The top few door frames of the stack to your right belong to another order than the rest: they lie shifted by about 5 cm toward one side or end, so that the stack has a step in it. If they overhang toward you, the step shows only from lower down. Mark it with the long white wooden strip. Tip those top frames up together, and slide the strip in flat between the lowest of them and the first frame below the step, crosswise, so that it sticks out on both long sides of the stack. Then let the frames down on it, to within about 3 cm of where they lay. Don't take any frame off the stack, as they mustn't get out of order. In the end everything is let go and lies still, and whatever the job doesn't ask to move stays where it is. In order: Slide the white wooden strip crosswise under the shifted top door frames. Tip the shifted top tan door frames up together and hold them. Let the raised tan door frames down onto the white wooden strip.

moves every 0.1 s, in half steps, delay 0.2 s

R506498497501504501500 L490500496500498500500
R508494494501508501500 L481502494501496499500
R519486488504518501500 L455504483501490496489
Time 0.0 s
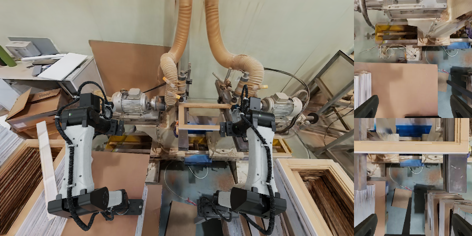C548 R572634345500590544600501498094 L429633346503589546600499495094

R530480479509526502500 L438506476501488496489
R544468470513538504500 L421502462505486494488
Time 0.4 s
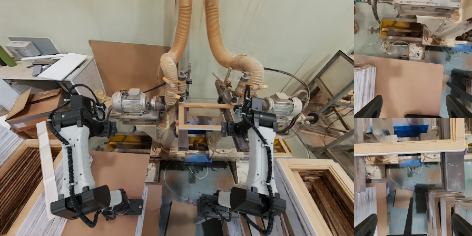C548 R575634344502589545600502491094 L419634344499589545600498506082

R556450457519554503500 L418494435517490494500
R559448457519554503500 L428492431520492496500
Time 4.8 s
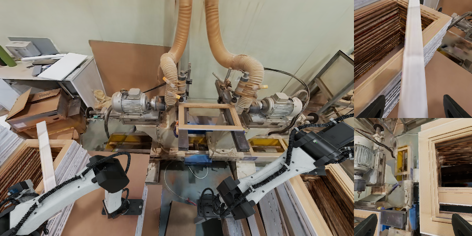C548 R631617306563572529497539408094 L382647281452556568579494561076

L495514493504504520500
L491502495499504518500
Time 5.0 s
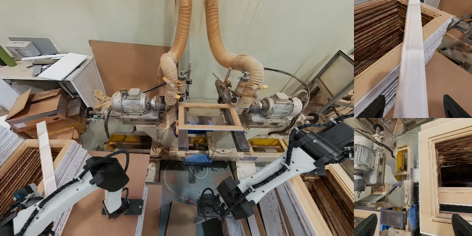C548 R631617306563572529497539408094 L383650280451552569579493561076

L493500496499504513500
L494500497498502509500
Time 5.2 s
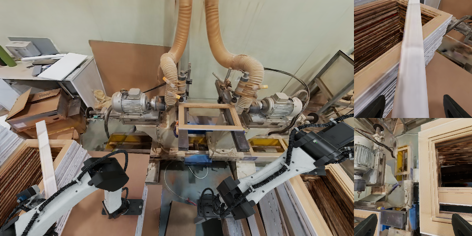C548 R631617306563572529497539408094 L383651280449550570579495561076

L494500497499502507500
L494500497499500507500
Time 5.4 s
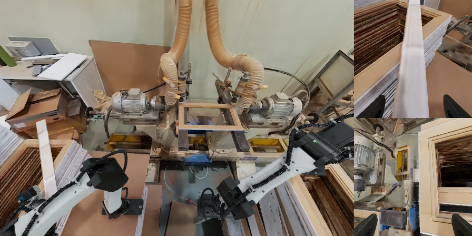C548 R631617306563572529497539408094 L383651280449549571580497560076

L494500497499500507500
L496500496
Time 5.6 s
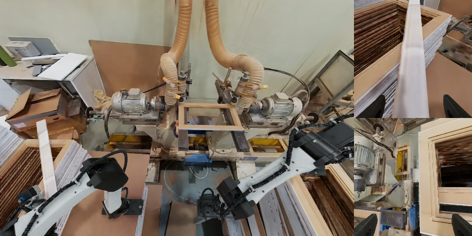C548 R631617306563572529497539408094 L383651280449549571580497560076

L497500497
hold
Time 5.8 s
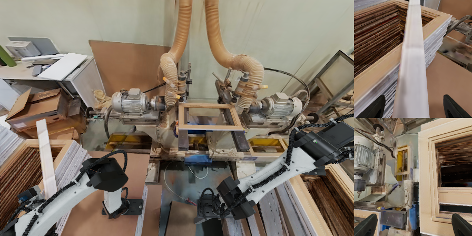C548 R631617306563572529497539408094 L383651280448548571580498560076

hold
hold
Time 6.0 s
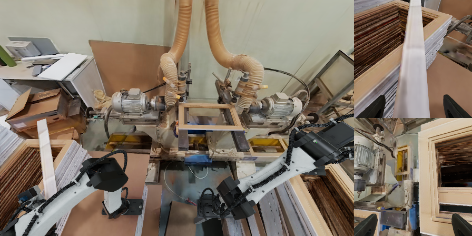C548 R631617306563572529497539408094 L382651279447547571580499560076

hold
L500500500499500499460
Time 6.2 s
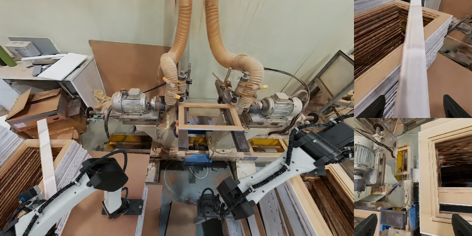C548 R631617306563572529497539408094 L382651279447547571580500560076

L500500500499500499460
L500500500500500497460
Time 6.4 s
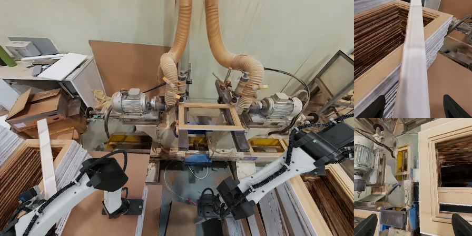C548 R631617306563572529497539408094 L382651279447547571580500560067

L503500500500500497460
L503500500500500497460
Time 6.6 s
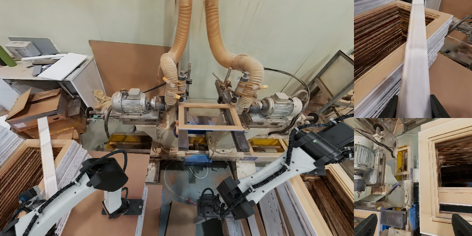C548 R631617306563572529497539408094 L382651279447547570580500560041

L503500500500500497460
L501492501
